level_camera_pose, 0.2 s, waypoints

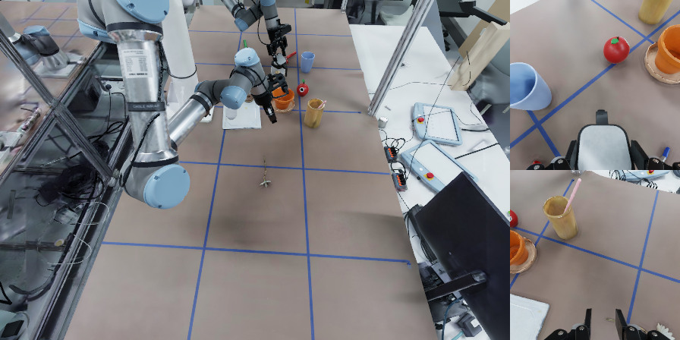R 74 783 815, 33 94 9, 26 0 -96, 35. L 147 892 1422, 27 92 -26, -70 0 -71, 73. Camera 1006, 0 82 57, 100 0 0
R518696454533594509526500404035 L537723605527592474430500429073

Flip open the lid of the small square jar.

R519696454533594509526500403035 L540719602495600505430500428060
